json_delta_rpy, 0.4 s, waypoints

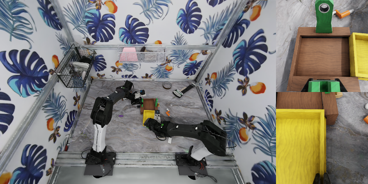R 241 -80 63, 65 -3 -76, -5 -100 0, 6. L 412 28 102, 4 -76 -65, -100 -5 0, 31. Camera -137 54 907, 63 0 -78, 1 -100 0

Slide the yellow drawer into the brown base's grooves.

{"right": {"position": {"x": 10.0, "y": -2.9, "z": 0.3}, "rotation": {"roll": 0.3, "pitch": -0.6, "yaw": 2.5}, "grip": 0.00}, "left": {"grip": 0.19}}
